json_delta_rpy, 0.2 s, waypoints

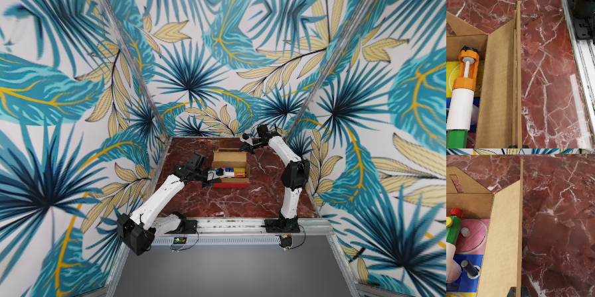R 412 -64 236, 0 87 -48, 100 -1 -2, 2. L 184 69 243, 3 -78 -62, -100 2 -7, 4. Camera -105 62 890, 63 -2 -78, -1 -100 2

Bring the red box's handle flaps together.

{"right": {"position": {"x": -15.7, "y": 0.1, "z": 20.7}, "rotation": {"roll": -1.0, "pitch": -2.0, "yaw": 0.0}, "grip": 0.00}, "left": {"position": {"x": 23.8, "y": -2.2, "z": 15.9}, "rotation": {"roll": 0.0, "pitch": -1.0, "yaw": 1.0}, "grip": 0.00}}
